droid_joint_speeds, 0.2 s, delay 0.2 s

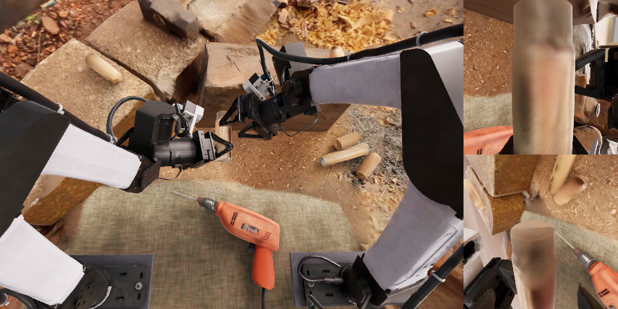R joints 16 117 64 -22 -48 24, 331 -21 248, -5 76 -64, -4 -65 -76, 68. L joints -24 110 29 37 39 -48, 282 5 229, 26 -81 -53, -3 -56 83, 42. Camera 64 -5 768, 36 -2 -93, -1 -100 2

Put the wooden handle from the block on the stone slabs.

[-0.57, 0.15, 0.20, -0.69, 0.52, 0.03, 0.26, 0.71, -0.19, 0.69, -1.93, -0.05, 0.78, 0.74]
